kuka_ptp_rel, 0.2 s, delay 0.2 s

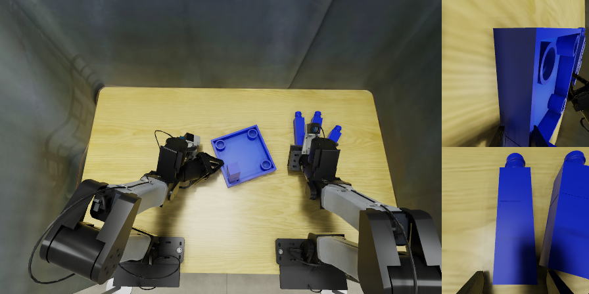R joints 1 82 16 21 2 2, 310 -229 14, 70 -2 -71, -3 -100 0, 56. L joints -19 90 18 25 37 -56, 250 37 23, 33 -74 -58, 20 -54 81, 23. Camera 39 25 781, 33 1 -94, 1 -100 0

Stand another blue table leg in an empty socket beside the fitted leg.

R: PTP_REL {A1 -0.09, A2 0.88, A3 0.83, A4 0.06, A5 -0.06, A6 -0.06}
R: GRIP(55.2)
L: PTP_REL {A1 0.01, A2 -0.27, A3 0.21, A4 -0.77, A5 -0.11, A6 0.30}
L: GRIP(21.8)
